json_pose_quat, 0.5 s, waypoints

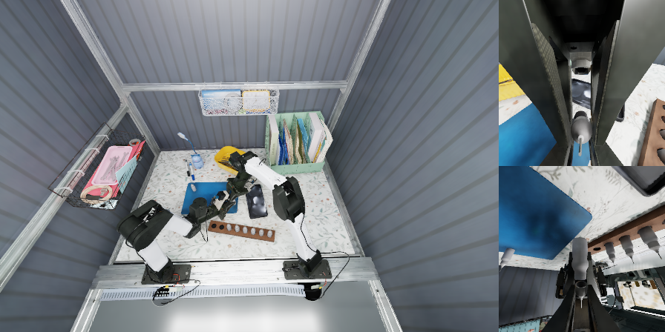R 293 30 132, -35 48 -81, -82 -57 2, 15. L 297 25 89, 55 -80 -25, -82 -57 -1, 19. Camera -130 -60 892, 63 -1 -77, -3 -100 -1
{"right": {"position": [0.293, 0.030, 0.132], "rotation": [0.136, -0.839, 0.445, 0.281], "gripper": 0.015}, "left": {"position": [0.297, 0.025, 0.089], "rotation": [0.282, 0.700, -0.369, 0.543], "gripper": 0.019}}

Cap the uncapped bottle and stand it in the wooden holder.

{"right": {"position": [0.305, 0.013, 0.119], "rotation": [0.106, -0.855, 0.459, 0.217], "gripper": 0.010}, "left": {"position": [0.297, 0.026, 0.087], "rotation": [0.283, 0.701, -0.370, 0.541], "gripper": 0.015}}
